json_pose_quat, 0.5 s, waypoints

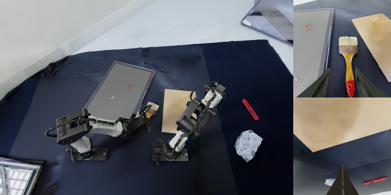R 216 -442 73, -2 -10 -99, 91 -42 2, 0. L 209 -70 62, 73 -27 -63, -36 -93 -2, 59. Camera -187 -98 956, 52 0 -86, 1 -100 0
{"right": {"position": [0.216, -0.442, 0.073], "rotation": [0.038, 0.841, 0.538, -0.037], "gripper": 0.000}, "left": {"position": [0.209, -0.070, 0.062], "rotation": [0.070, 0.887, -0.170, 0.423], "gripper": 0.059}}

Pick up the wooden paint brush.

{"right": {"position": [0.217, -0.442, 0.070], "rotation": [0.022, 0.841, 0.540, -0.035]}, "left": {"position": [0.210, -0.086, 0.056], "rotation": [0.075, 0.876, -0.161, 0.448], "gripper": 0.058}}
